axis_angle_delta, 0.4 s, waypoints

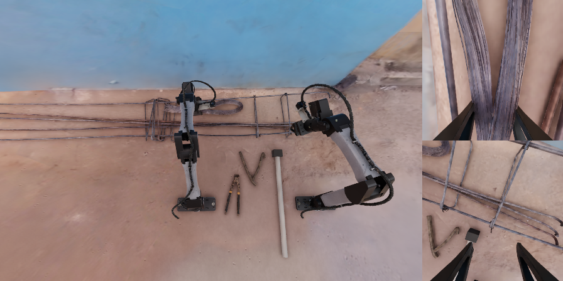R 370 -201 181, 27 10 -96, 35 -94 0, 69. L 535 291 32, 23 -30 -93, -97 -7 -21, 51. Camera 70 229 1076, 25 0 -97, -1 -100 0

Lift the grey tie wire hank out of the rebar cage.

right gripper: 7.0
left position: -0.2 -1.1 1.5; rotation: -1.00 -0.06 0.00 5.6; gripper: 1.1
